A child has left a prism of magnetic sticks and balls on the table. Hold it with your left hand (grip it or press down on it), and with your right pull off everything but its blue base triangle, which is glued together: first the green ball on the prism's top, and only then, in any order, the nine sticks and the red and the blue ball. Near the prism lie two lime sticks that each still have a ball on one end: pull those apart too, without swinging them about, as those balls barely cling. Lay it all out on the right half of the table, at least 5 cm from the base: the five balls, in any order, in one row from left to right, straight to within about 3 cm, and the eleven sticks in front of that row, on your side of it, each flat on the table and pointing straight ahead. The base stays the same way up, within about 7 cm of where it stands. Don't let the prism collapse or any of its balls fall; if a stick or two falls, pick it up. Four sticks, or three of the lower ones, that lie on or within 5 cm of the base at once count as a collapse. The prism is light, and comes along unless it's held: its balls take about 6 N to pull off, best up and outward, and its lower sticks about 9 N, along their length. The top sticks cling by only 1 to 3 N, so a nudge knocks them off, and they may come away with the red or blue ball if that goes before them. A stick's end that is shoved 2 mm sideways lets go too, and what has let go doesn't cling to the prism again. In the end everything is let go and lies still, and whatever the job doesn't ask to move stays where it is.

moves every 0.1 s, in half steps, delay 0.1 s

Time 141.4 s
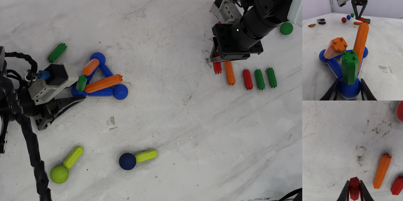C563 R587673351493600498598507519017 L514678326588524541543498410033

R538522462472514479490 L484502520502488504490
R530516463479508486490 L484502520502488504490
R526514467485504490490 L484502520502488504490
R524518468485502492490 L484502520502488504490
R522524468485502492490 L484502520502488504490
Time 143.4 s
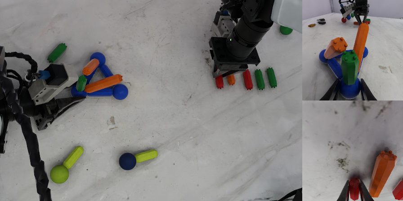C563 R592682346503599484599499511017 L514678326588524541543498410033

L484502520502488504490
L484502520502488504490
L484502520502488504490
R500498500 L484502520502488504490
R500498500502500500514 L484502520502488504490
R500498500502500500514 L484502520502488504490
R500498500502498500512 L484502520502488504490
R496498504 L484502520502488504490
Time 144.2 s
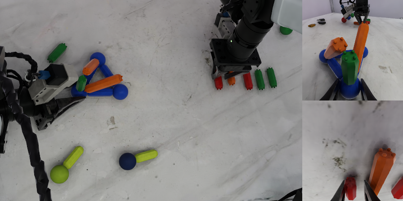C563 R593682346504599484599497511029 L514678326588524541543498410033

R496498504 L484502520502488504490
R496498504 L484500520502488504490
R496488504 L484502520502488504490
R496480504 L484502520502488504490
R496458504 L484502520502488504490
R498436504 L484500520502488504490
R478418496 L484502520502488504490
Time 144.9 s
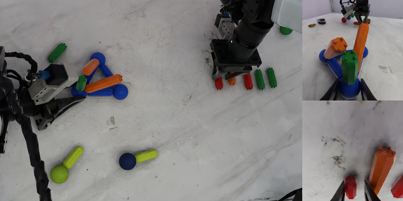C563 R593681345505598482599497512029 L514678326588524541543498410033

R461406490506500503500 L484502520502488504490
R443410474 L484502520502488504490
R430420460 L484502520502488504490
R429428454 L484502520502488504490
R449444468502506504500 L484502520502488504490
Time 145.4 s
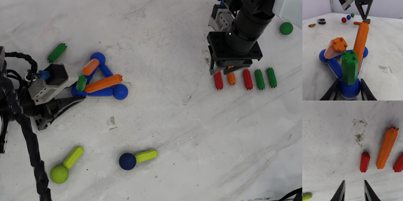C563 R585670341506598484599496515029 L514678326588524541543498410033

R449444472503492512500 L484502520502488504490
R445442474502478518500 L484502520502488504490
R431440472503464525505 L484502520502488504490
R415438471503454528505 L484502520502488504490
R410442472503450530500 L484502520502488504490
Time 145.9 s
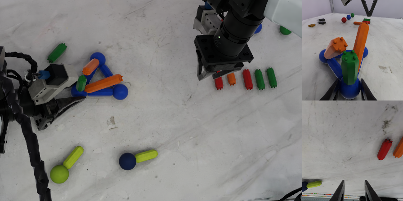C563 R575664335503598483597501526032 L514678326588524541543498410033

R410446476501448530500 L484502520502488504490
R407454482501448530500 L484502520502488504490
R405466484499446530500 L484502520502488504490
R405482488495446528500 L484500520502488504490
R405494490493446525500 L484502520502488504490
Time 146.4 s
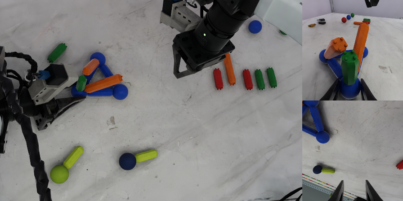C563 R559656332492598484582515555034 L514678326588524541543498410033

R402494493495446526506 L484502520502488504490
R402492493495444528506 L484502520502488504490
R402490491495444528500 L484500520502488504490
R407490488495446528500 L484502520502488504490
R435492485494460519500 L484502520502488504490
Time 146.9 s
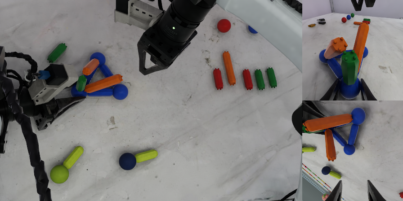C563 R541656333485597480557526578039 L514678326588524541543498410033

R444494482492464517500 L484502520502488504490
R450496482492468515500 L484500520502488504490
R447496486494468517500 L484502520502488504490
R454500481492472515500 L484502520502488504490
R464504478493478511500 L484500520502488504490
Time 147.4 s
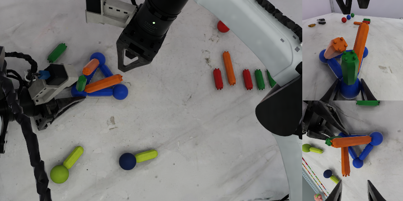C563 R531656333481595476537530588039 L514678326588524541543498410033

R472506479493486507500 L484502520502488504490
R481508476491490505500 L484502520502488504490
R478508480493492505500 L484502520502488504490
R476510481493494505500 L484502520502488504490
R476514483493494505500 L484502520502488504490
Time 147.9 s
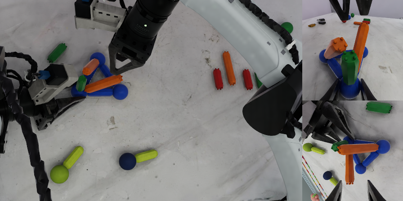C563 R528658331480594473530531590039 L514678326588524541543498410033

R475512485493494507500 L484502520502488504490
R477506487495496508500 L484502520502488504490
R479500490497496508500 L484502520502488504490
R481500492497498508500 L484502520502488504490
R483500490497498508500 L484502520502488504490
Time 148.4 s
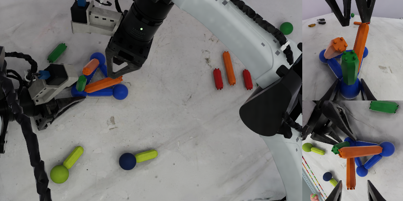C563 R527660330481594472528532590039 L514678326588524541543498410033

R483498492497498508500 L484502520502488504490
R485494492497498508500 L484500520502488504490
R486490496499498506500 L484502520502488504490
R492490499 L484502520502488504490
R496496502 L484502520502488504490
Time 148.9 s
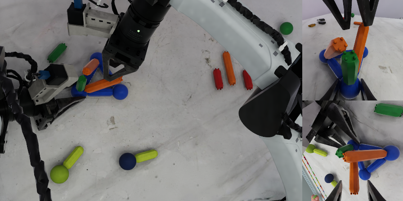C563 R525660329478593471526534590039 L514678326588524541543498410033

R504506498 L484500520502488504490
R504508498 L484500520502488504490
R504506498 L484502520502488504490
R502504500 L484502520502488504490
L484502520502488504490
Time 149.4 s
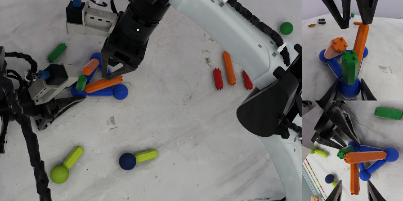C563 R524660329478593470526535590039 L514678326588524541543498410033

L484502520502488504490
L484502520502488504490
R500510498 L484500520502488504490
R499522494 L484502520502488504490
R497530492 L484502520502488504490
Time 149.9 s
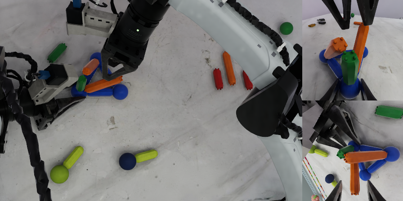C563 R525662329480593469527535590039 L514678326588524541543498410033

R493512493505502507500 L484500520502488504490
R486486500509502513500 L484502520502488504490
R483472504510502515500 L484502520502488504490
R481468508510502515500 L484502520502488504490
R486472502509502511500 L484502520502488504490
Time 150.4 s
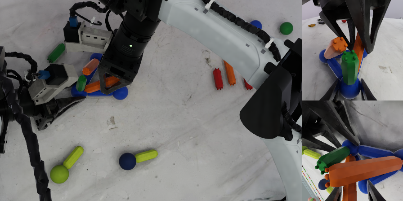C563 R525670327483593467527537589039 L514678326588524541543498410033

R488478497507502509500 L484502520502488504490
R489478495507502509500 L484502520502488504490
R490474499507504509500 L484500520502488504490
R490466503507504509500 L484502520502488504490
R491460505507504509500 L484502520502488504490
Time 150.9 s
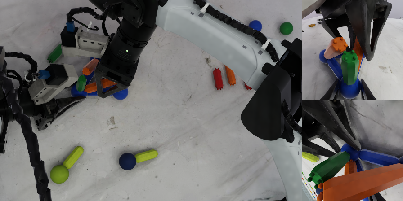C563 R524673326482593467526537589039 L514678326588524541543498410033

R493460505507504509500 L484500520502488504490
R493460505507504509500 L484500520502488504490
R494460503507504509500 L484502520502488504490
R496464504505502507500 L484502520502488504490
R498478502 L484500520502488504490
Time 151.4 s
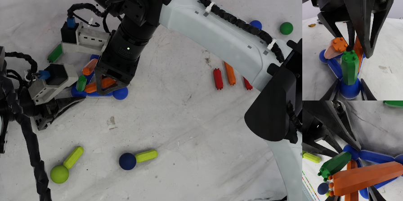C563 R524670326479593469526535590039 L514678326588524541543498410033

R500496500 L484502520502488504490
R500504498 L484502520502488504490
L484502520502488504490
L484502520502488504490
L486502521502488504490
L484502520502488504490
L484500520502488504490
L484502520502488504490
L486502521502488504490
L484502520502488504490
L484502520502488504490
L484502520502488504490
L484502520502488504490
L484502520502488504490
L484502520502488504490
L484500520502488504490
L484502520502488504490
R500504500500500500461 L484502520502488504490
R500504500500500500461 L484502520502488504490
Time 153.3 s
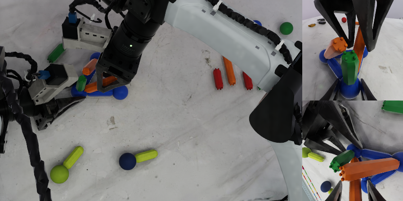C563 R523668326478593470526535590028 L514678326588524541543498410033

R500504500500500500484 L484500520502488504490
R500504500500500500484 L486502521502488504490
R502504500500500500485 L486502519502488504490
L486502519502488504490
R504504504 L486502519502488504490
R507504507 L486500519502488504490
R513502511 L486500519502488504490
R514504518 L486502519502490504490
R516502522 L486502519502488504490
R519502526 L486502519502490504490
R523502531 L486502519502490504490
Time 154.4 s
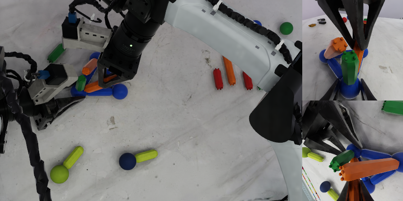C563 R523668327478593470525535590017 L514678326588524542543498410033

R524502535 L486502519502490504490
R540488539 L486502519502488504490
R554472542504506496490 L486502519502490504490
R569466546516520498490 L486500519502490504490
R584462545524534499490 L488502517502490504490
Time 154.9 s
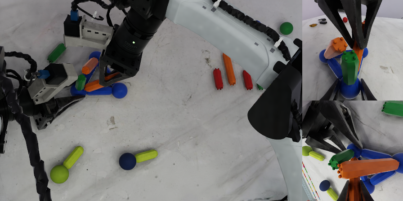C563 R524668327474591467522539589017 L514678326587524543544498410033

R599460549536544498490 L488502517502490504490
R609462556541552494490 L486502517502490504490
R586472564546554503490 L486502517502490504490
R552480562549552511490 L486502517502490504490
R538486556551550516490 L486502517502490504490
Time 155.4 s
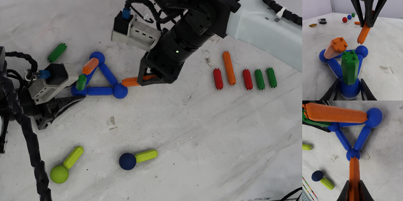C563 R543665329471595486545526586017 L514678326587524542544498410033

R538484560550552518490 L486502517502490504490
R537480564552552518490 L486500517502490504490
R537474568552552520490 L486502517502490504490
R541474571554554520490 L486502517502490504490
R543472569554554520490 L486502517502490504490
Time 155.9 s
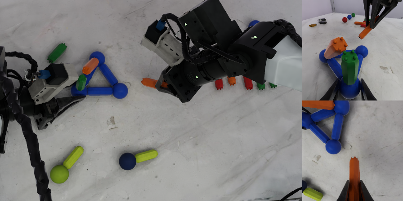C563 R554669330468594514565511575017 L514678326587524542544498410033

R543470567554554520490 L486500517502490504490
R543466569554556522490 L486500517502490504490
R545464569554556522490 L486502517502490504490
R547462567556556522490 L486502517502490504490
R547460565556556522490 L486502517502490504490
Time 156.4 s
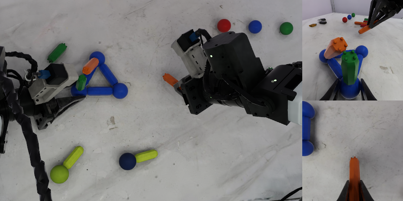C563 R565672333471586541582500557017 L514678326587524542544498410033

R549458566556558522490 L486502517502490504490
R549456564558558522490 L486502517502490504490
R548454562558556524490 L486502517502490504490
R548456558558554524490 L486502517502490504490
R548456558558554524490 L486502517502490504490
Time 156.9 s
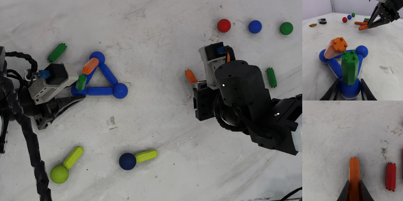C563 R577675336483574565595494532017 L514678326587524542544498410033

R542462555548542521490 L486502517502490504490
R535472550538530518490 L486502517502490504490
R524470543529522515490 L486502517502490504490
R516478538525518513490 L486502517502490504490
R506482535523514511490 L486502517502490504490
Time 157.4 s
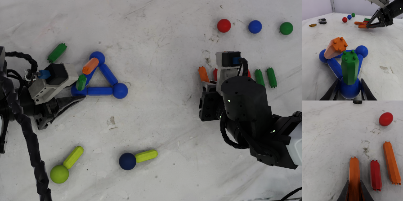C563 R583677339490563577598495517017 L514678326587524542544498410033

R507488531521514508490 L486500517502490504490
R509488527519512508490 L486502517502490504490
R509486527517512508490 L486502517502490504490
R512492523515512506490 L486502517502490504490
R512492521513512505490 L486502517502490504490
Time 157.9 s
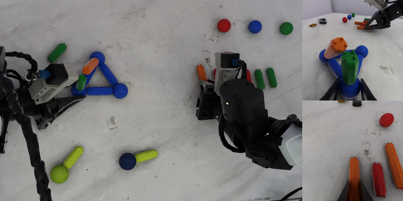C563 R582679341489560579599498516017 L514678326587524542544498410033

R514496518512512503490 L486502517502490504490
R514502516510510501490 L486502517502490504490
R515504514508510501490 L486502517502490504490
R517502512506510501490 L486500517502490504490
R517502508504510498490 L486502517502490504490
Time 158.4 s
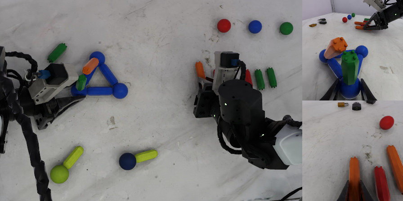C563 R582680342488556582599499515017 L514678326587524542544498410033

R517502506504508498490 L486502517500490504490
R517502506504508498490 L486502517502490504490
R517502506502508498490 L486502517502490504490
R517500506502508498490 L486502517502490504490
R517500506502508498490 L486500517502490504490
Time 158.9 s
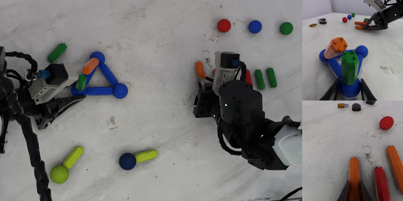C563 R582680342488556582599500514017 L514678326587524542544498410033

R514500504502506498490 L486502517502490504490
R508500503 L486502517502490504490
R504500500 L486502517502490504490
L486502517500490504490
L486502517502490504490
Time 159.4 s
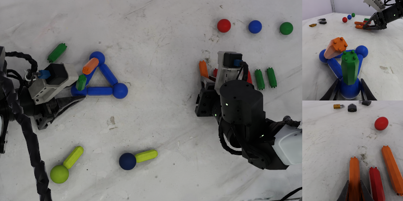C563 R584680343491555583599499512017 L514678326587524542544498410033

L486502517502490504490
L486502517502490504490
L486500517502490504490
L486500517502490504490
R498498500 L486502517502490504490
R498498500500500500514 L486502517502490504490
R498498500500500500514 L486500517502490504490
R498498500500500500512 L486500517502490504490
R494494503 L486502517502490504490
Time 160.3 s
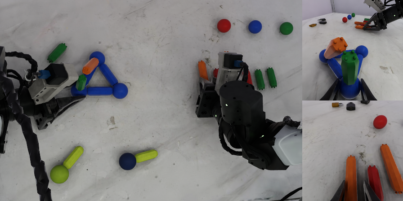C563 R584680343492556583599498511029 L514678326587524542544498410033

R494494503 L486502517502490504490
R494494503 L486500517502490504490
R494486503 L486500517502490504490
R496476504 L486502517502490504490
R496456504 L486502517502490504490
R495434506 L486502517502490504490
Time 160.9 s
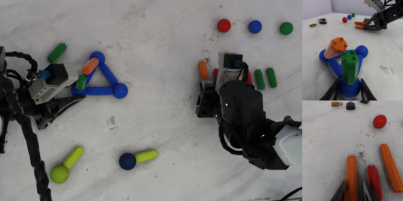C563 R585680342493557582599497511029 L514678326587524542544498410033

R471424505501502506500 L486500517502490504490
R453428503497504506500 L486502517502490504490
R434450493481510510500 L486502517502490504490
R425466484468518515500 L486502517502490504490
R424476482462526518500 L486502517502490504490
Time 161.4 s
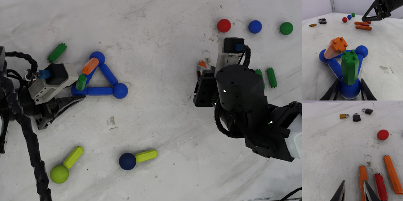C563 R576668343491559581600502509029 L514678326587524542544498410033

R428490476456530517500 L486502517502490504490
R435502471450530515505 L486502517502490504490
R435502467450530515505 L486500517502490504490
R429496464450530519500 L486502517502490504490
R426496460447528520500 L486500517502490504490
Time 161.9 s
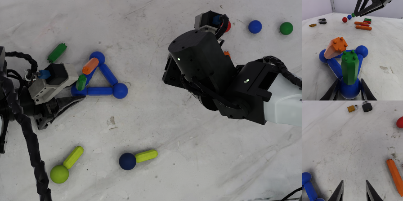C563 R559662343495575566598515491034 L514678326587524542544498410033

R454502463460520514500 L486502517502490504490
R454502463458520514500 L486502517502490504490
R446500460456520513500 L486502517502490504490
R419490465454522519505 L486502517502490504490
R412486460451524521505 L486500517502490504490
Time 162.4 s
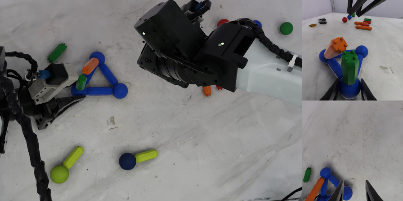C563 R546660341494587549593522471035 L514678326587524542544498410033

R446494460460516514500 L486502517502490504490
R448496458459516512500 L486502517502490504490
R448498456459516512500 L486500517502490504490
R449494466465514510500 L486500517502490504490
R454498463467512510500 L486502517502490504490
